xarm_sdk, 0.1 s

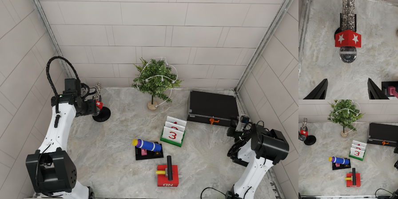R 423 -442 84, 98 -16 -15, 16 99 0, 31. L 386 341 226, 51 -3 -86, 12 -99 10, 66. Camera -129 54 922, 65 -1 -76, 0 -100 1
right.set_servo_cartesian([422.7, -441.7, 83.8, 179.2, 81.4, 169.9])
right.set_gripper_position(274)
left.set_servo_cartesian([385.6, 341.5, 225.6, 173.5, -29.8, 10.0])
left.set_gripper_position(589)

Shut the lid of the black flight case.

right.set_servo_cartesian([420.5, -440.7, 78.3, 177.8, 80.5, 168.5])
right.set_gripper_position(476)
left.set_servo_cartesian([385.6, 341.4, 225.6, 173.5, -29.7, 10.1])
left.set_gripper_position(598)
